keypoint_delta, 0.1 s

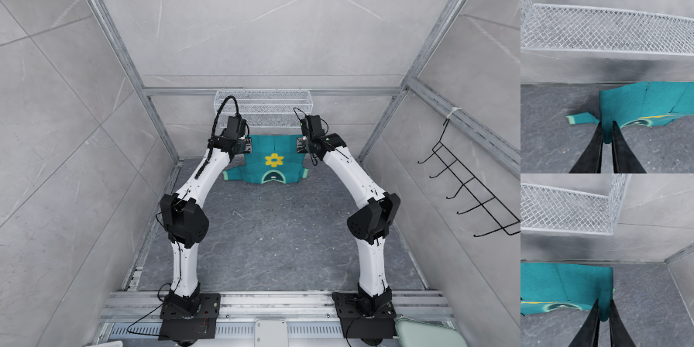R 207 524 611, 11 61 78, 99 -12 -5, 11. L -73 530 608, 12 63 77, 99 -11 -6, 11. Camera 799, 0 77 64, 100 0 0

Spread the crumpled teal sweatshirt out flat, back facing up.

R499507502512501496489504497 L501504502487504499509501498
